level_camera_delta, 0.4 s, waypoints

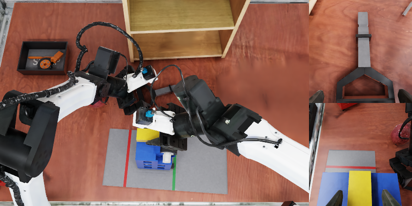R -5 690 200, -72 69 5, 5 -1 100, 51. L -34 824 368, 65 73 20, 28 0 -96, 94. Camera 855, 0 93 37, 100 0 0

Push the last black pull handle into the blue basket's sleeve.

R497517497498502498501 L504519497497500502501
